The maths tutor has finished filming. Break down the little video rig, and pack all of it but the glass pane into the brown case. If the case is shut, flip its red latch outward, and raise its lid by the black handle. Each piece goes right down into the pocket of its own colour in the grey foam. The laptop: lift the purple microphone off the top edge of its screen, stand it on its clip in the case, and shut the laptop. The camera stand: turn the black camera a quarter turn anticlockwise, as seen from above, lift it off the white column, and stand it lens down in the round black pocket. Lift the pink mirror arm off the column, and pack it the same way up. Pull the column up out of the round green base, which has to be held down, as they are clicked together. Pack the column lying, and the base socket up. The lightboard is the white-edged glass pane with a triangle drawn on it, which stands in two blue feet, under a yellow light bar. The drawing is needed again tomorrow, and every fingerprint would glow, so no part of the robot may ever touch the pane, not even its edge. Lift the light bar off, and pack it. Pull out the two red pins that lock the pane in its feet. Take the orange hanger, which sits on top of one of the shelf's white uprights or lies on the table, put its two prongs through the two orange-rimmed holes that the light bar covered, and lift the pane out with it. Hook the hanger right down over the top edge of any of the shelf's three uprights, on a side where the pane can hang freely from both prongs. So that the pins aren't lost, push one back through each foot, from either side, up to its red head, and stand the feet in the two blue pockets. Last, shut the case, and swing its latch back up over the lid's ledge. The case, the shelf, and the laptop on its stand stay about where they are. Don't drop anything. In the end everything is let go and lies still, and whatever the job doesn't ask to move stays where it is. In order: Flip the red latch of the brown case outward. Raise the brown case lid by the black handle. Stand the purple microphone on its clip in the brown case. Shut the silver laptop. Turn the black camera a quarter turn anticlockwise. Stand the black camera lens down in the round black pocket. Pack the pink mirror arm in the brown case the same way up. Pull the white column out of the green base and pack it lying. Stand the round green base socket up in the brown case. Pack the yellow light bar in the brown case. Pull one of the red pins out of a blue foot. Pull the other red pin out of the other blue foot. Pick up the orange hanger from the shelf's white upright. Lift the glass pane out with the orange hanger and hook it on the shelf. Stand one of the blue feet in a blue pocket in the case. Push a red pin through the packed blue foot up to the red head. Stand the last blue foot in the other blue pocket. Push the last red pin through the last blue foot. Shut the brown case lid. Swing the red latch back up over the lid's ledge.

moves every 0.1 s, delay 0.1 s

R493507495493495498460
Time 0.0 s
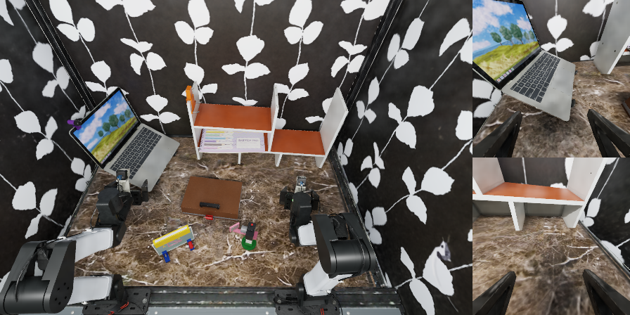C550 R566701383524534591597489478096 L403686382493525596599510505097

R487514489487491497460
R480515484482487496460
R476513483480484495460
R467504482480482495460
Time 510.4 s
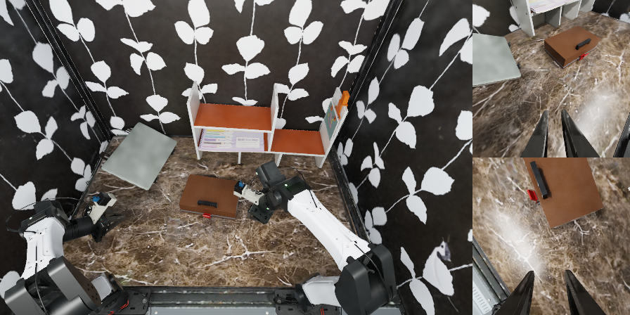C550 R515684348465591520550501586045 L406683343558557558572498430021

hold
hold
hold
hold
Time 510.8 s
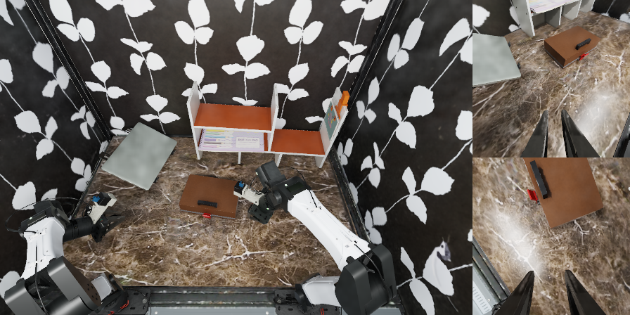C550 R515684348465591520550501586045 L406683343558557558572498430021

hold
hold
hold
hold
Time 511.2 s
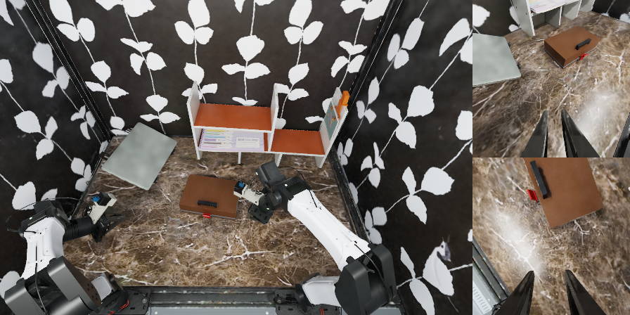C550 R515684348465591520550501586045 L406683343558557558572498430021

hold
hold
hold
hold
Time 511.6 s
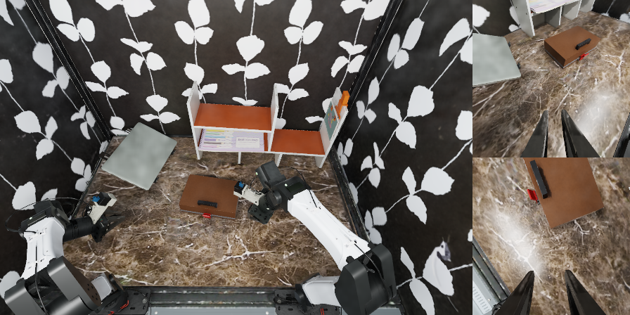C550 R515684348465591520550501586045 L406683343558557558572498430021

done
